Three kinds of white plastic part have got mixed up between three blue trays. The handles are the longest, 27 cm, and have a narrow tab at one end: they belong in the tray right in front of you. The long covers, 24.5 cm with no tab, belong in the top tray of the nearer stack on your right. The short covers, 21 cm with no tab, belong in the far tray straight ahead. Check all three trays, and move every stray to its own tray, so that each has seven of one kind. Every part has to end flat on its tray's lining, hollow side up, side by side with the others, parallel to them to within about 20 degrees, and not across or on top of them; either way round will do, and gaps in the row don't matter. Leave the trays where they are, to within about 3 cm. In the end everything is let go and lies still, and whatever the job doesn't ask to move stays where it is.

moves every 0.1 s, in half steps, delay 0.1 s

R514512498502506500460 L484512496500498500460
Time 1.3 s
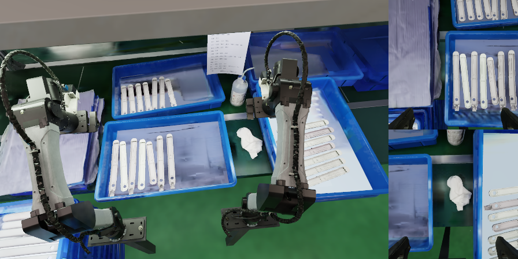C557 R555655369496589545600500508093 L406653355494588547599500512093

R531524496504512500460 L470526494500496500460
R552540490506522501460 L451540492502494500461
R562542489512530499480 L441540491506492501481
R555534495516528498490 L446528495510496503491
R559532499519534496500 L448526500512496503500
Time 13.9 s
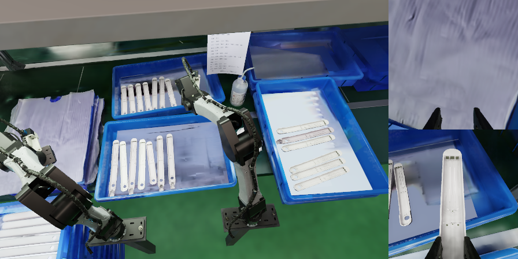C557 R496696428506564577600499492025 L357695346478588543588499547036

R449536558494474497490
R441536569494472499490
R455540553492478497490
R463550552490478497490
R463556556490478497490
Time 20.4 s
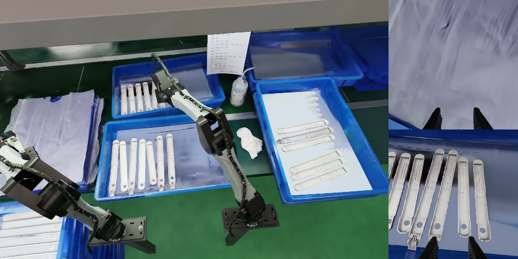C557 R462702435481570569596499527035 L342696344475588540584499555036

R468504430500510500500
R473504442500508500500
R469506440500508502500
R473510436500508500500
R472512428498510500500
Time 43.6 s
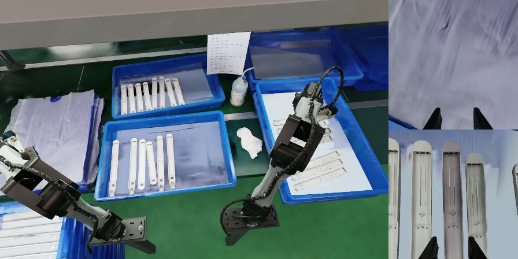C557 R618703381549587506522495402034 L342696344475588541584499555035

R494492501508494501500
R494492501508494501500
R495486505508494501500
R497480508508494501500
R497476508508496499500
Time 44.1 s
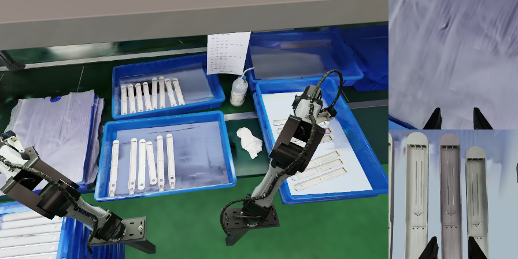C557 R618705380548588506522495403034 L342696344475588541584499555035

R497476508508496499500
R497476508508496499500
R497476508508496499500
R497478506508496499500
R498484504506496501500
R500494502
hold
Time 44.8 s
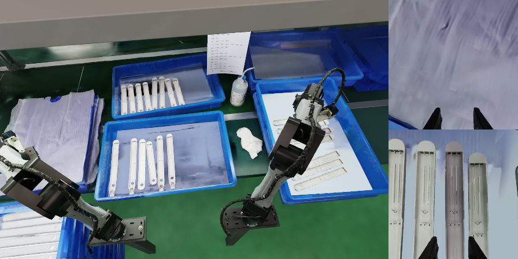C557 R618702381548587511524499403034 L342696344475588541584499555035

R500506500
R498504500
R500504500
R500504500
hold
R500504500
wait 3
R501506490492500497465
R504510482484500496465
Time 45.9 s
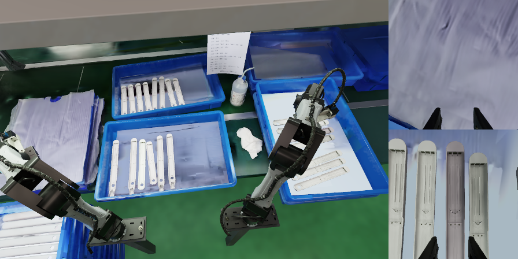C557 R618702381547587512525500403024 L342696344475588541584499555035

R505512476476500495487
R508514471471500492500
R510512471471500492500
R511504473471502490500
R511502475471500488500
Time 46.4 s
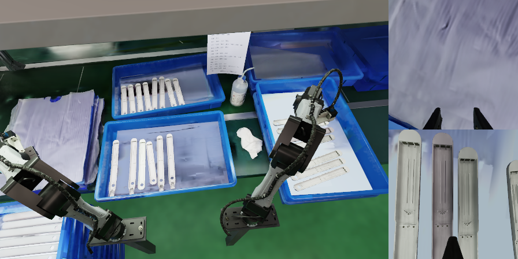C557 R619705377548588501524488404000 L342696344475588541584499555035

R509502477471500488500
R504504480477500491500
R504504486485500494500
R505508491491500495500
R505510493493500495500
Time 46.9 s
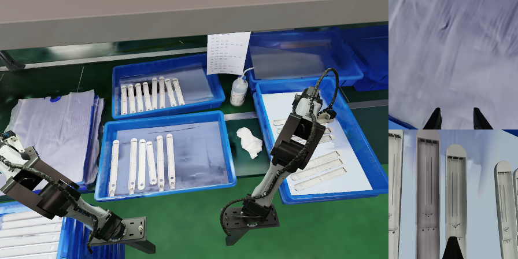C557 R619706374551586491524477406000 L342696344475588541584499555035

R505512493493500495500
R503518490493500495500
R503524488492500497500
R503522488494500497500
R503520492494500497500
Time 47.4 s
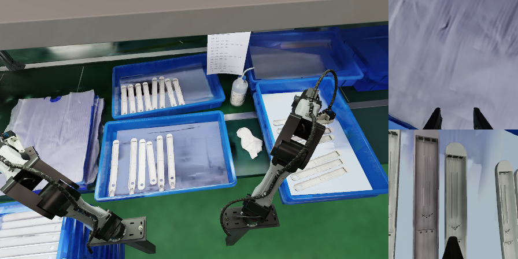C557 R620708373552585491524476406000 L342696344475588541584499555035

R503518494495500495500
R502514496495500495500
R503512492494500497500
R503510492494500497500
R503510492494500497500
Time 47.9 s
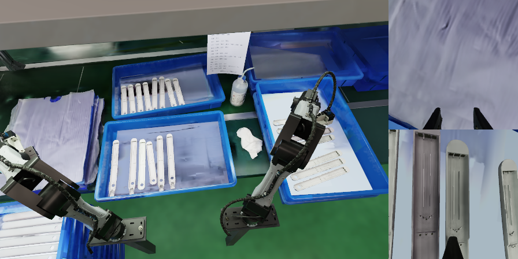C557 R620709373552585492524476406000 L342696344475588541584499555035

R501510492494500497500
R501510492494502497500
R499510492494502499500
R499510492
R497508492
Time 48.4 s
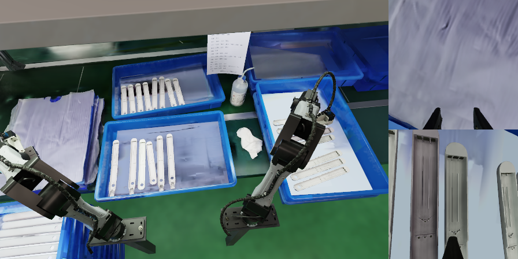C557 R620709373554584491524475406000 L342696344475588541584499555035

R497508494
R497508496
R497508496
R496508498
R496508500
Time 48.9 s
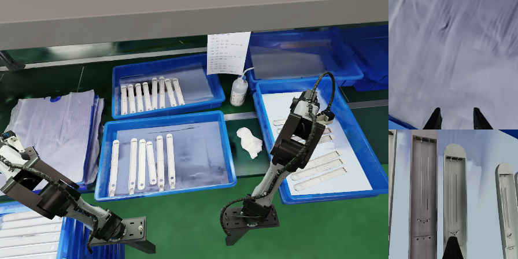C557 R621709373555583490523473406000 L342696344475588541584499555035

R494506499
R494506499
R494506499
R496506500
R496506500
R494506499
R494506499
R494506499
R494506499
R494506503
R493506505
R495506505
R495506507
R495506509
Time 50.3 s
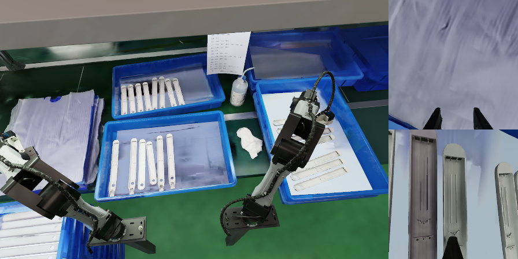C557 R621709373555583489522473406000 L342696344475588541584499555035

R495506511
R494506515
R492506517
R492506519
R491506521506498503500
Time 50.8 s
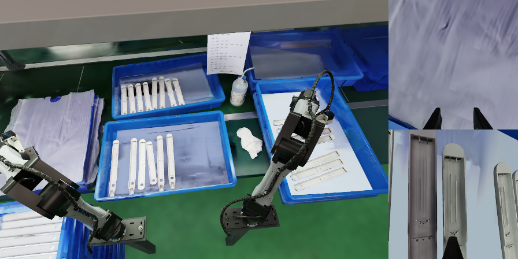C557 R621709373555583486522470407000 L342696344475588541584499555035

R491506523506496503500
R491506527508496503500
R490506529507496505500
R490506531509496505500
R488506529509496505500
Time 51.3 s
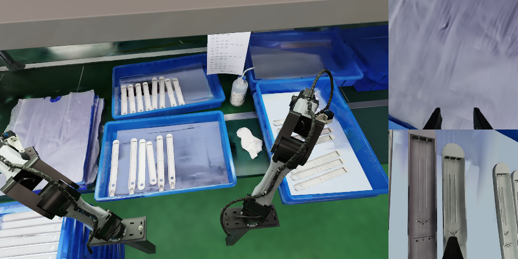C557 R621709373555582485521468408000 L342696344475588541584499555035

R488506529509496505500
R488496529509496505500
R488486529511496505500
R488474529512496503500
R490462531514496504500
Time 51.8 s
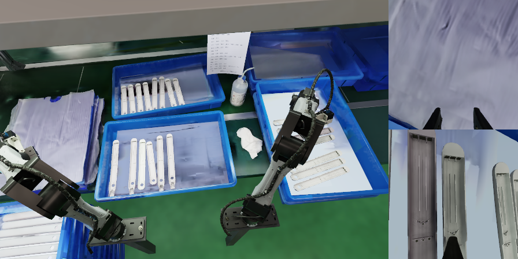C557 R621709373554582484521468408000 L342696344475588541584499555035

R490460535522496505534
R493460537532496504534
R502458534531498498523
R506450535535500494500
R507444539541500495500
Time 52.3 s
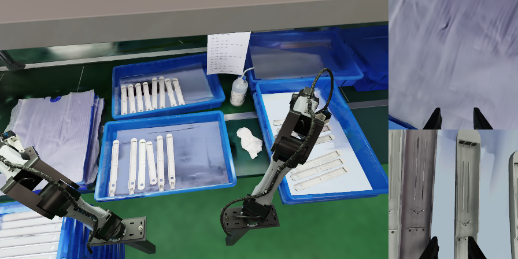C557 R617711375547587488525473407034 L342696344475588541584499555035

R508444537539500495500
R509442539543500495500
R511440542547500494500
R511440540543500493500
R514440538535500490500
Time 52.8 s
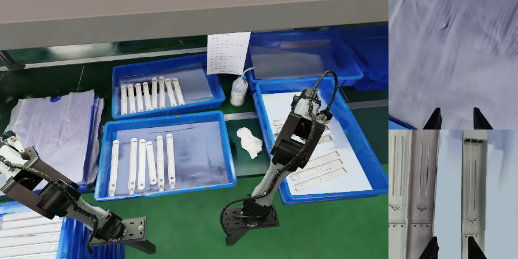C557 R616710377544590498525486404034 L342696344475588541584499555035

R514442536527498489500
R516444532526500487500
R516444530524500487500
R517442528524500487500
R515446522520500486500
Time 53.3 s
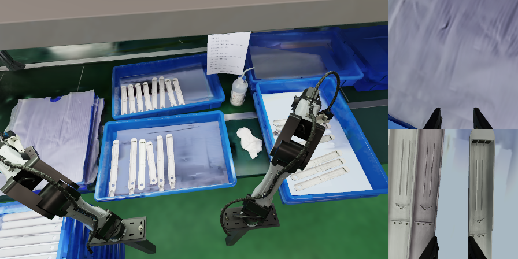C557 R616709379543590504525493403034 L342696344475588541584499555035

R512458516513500490500
R509478507507500493500
R506494501
hold
hold
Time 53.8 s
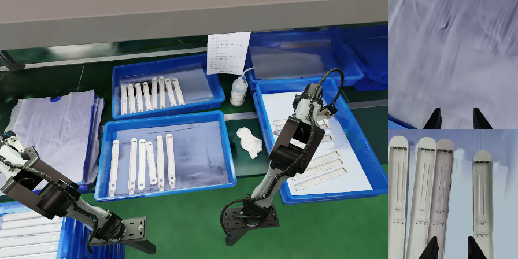C557 R617703382547587512525500403034 L342696344475588541584499555035

hold
hold
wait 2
R497502506506502501466
R490506515512506503466
R487508523520508504487
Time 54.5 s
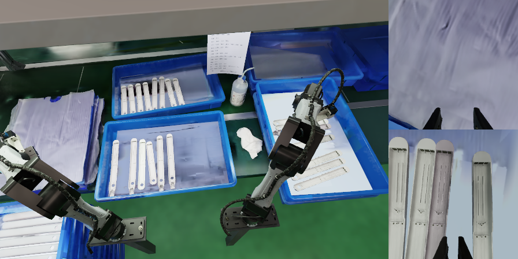C557 R618703382548587512524500403007 L342696344475588541584499555035

R480512530523510507500
R478512534527510509500
R475508541531508510500
R470506545531508508500
R470506545531508508500
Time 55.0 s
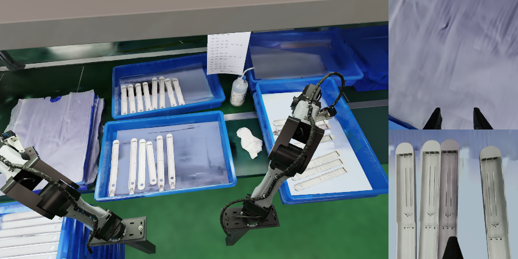C557 R617705386547586519517512402000 L342696344475588541584499555035

R475506539525506507500
R482508528519502506500
R487512521513500506500
R486518516507500505500
R486516514505498505500
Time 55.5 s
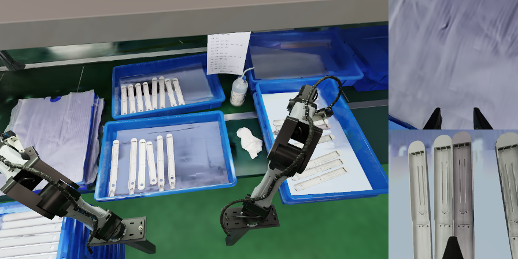C557 R615706390547584526513522403000 L342696344475588541584499555035

R486522514505498505500
R484530512503498504500
R484532512501498506500
R484530512501498506500
R486532514501498506500
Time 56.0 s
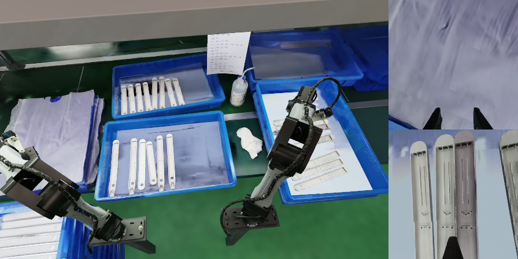C557 R615706391548583527513524404000 L342696344475588541584499555035

R486532512499496506500
R485534510499496506500
R483532508497496506500
R483532508497496508500
R483530508497496508500
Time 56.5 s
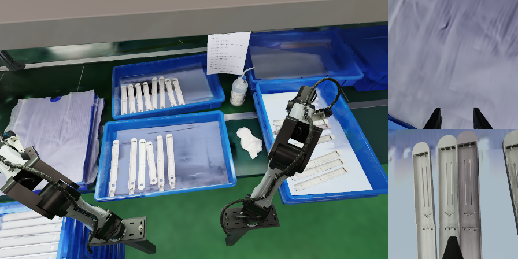C557 R615707392548583528513525404000 L342696344475588541584499555035

R485530506497498508500
R487524506497498506500
R492514503
R494510501
R494510499
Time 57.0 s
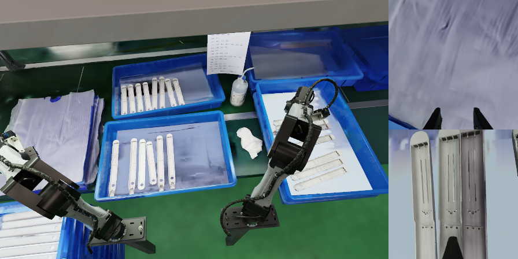C557 R614709393547584528514525404000 L342696344475588541584499555035

R496510498
R496510498
R495510495
R497508496
R497508496
R497508496
R497508496
R497508496
R497508496
R497508494
R499506490
R497506488
R498506486
R498506484
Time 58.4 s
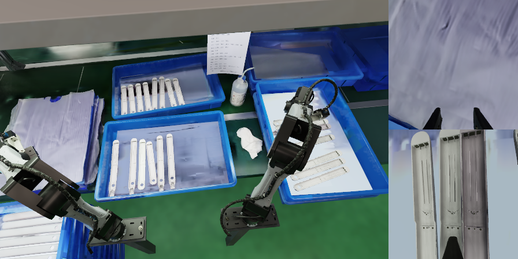C557 R614709393547583529514525404000 L342696344475588541584499555035

R500506482
R500504480
R501504478
R499504476
R497504475496498503500
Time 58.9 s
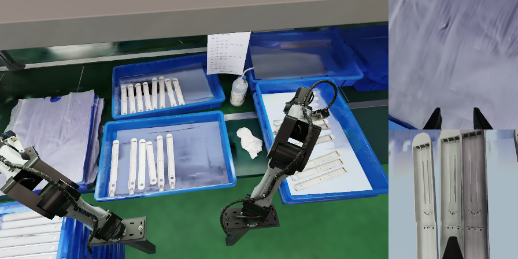C557 R614709393548583530514527405000 L342696344475588541584499555035

R497504473494498503500
R498506469493498505500
R498504468493498505500
R498504466491500505500
R498506466489500505500
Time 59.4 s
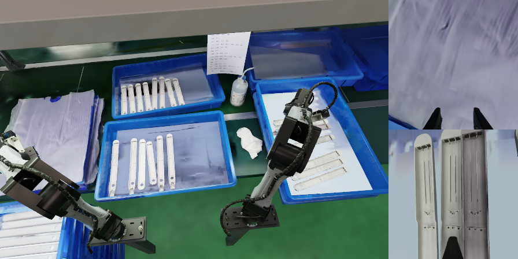C557 R614709393548582532514529405000 L342696344475588541584499555035

R498506466489500505500
R498496466489500505500
R498486466489500505500
R498474466487500505500
R498462468487500505500
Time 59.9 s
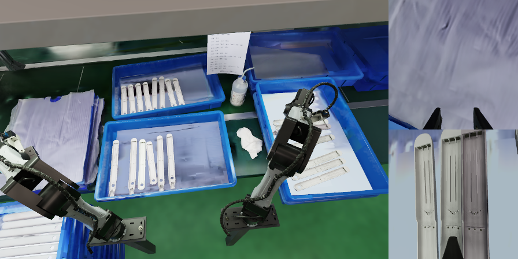C557 R614709393547582533515529405000 L342696344475588541584499555035

R504460464480500502500
R512458465476500497500
R517458474483502494500
R528458481483502490534
R534454486482502486534
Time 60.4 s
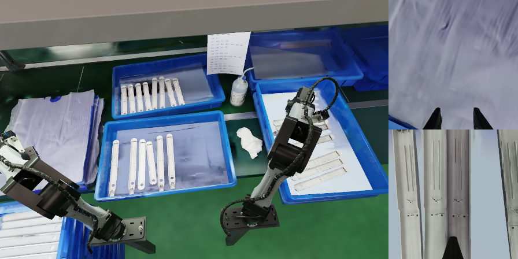C557 R611709387542588521515517403006 L342696344475588541584499555035

R536454488482502486522
R536454484480502483500
R538448484482502482500
R538444488486502482500
R535446494492502483500
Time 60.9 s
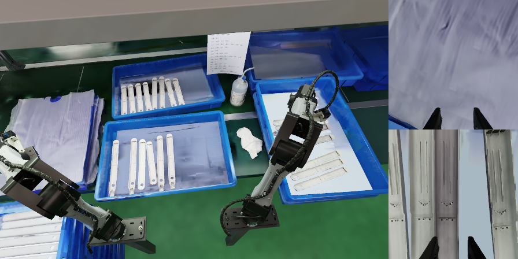C557 R613709384542590508515502401033 L342696344475588541584499555035

R531450498498502484500
R528452499502502484500
R530452504504502484500
R530452506506502485500
R525456509508502487500
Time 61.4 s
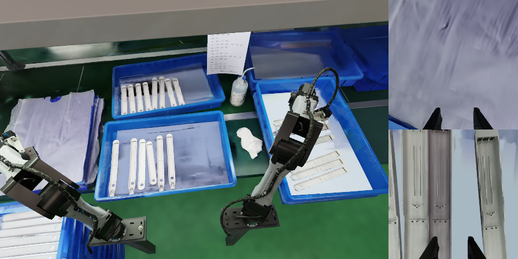C557 R614707383544590504516496401033 L342696344475588541584499555035

R515466506507502491500
R510474503505502495500
R508480503504502497500
R504482502
R502488498
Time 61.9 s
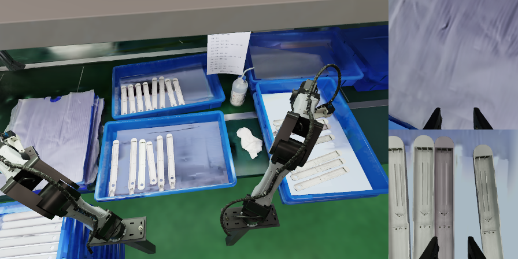C557 R617704384548588505515497401033 L342696344475588541584499555035

R500494498
hold
R498504500
R498504502
R498504502
R498504502
R498504502
hold
R498504502
hold
R493506505508500501466
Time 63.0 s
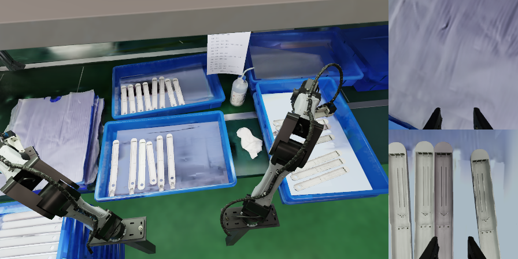C557 R617702384549587505515498401033 L342696344475588541584499555035

R489508511516500502466
R482512516522500505487
R479512522528500505500
R479508528530500504500
R480508532532500504500
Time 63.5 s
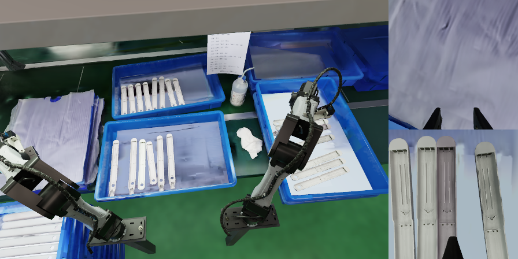C557 R615704385548587512514505401000 L342696344475588541584499555035

R478508534532500504500
R475508537534498504500
R480508532526498503500
R487506527518498502500
R491510523512498501500
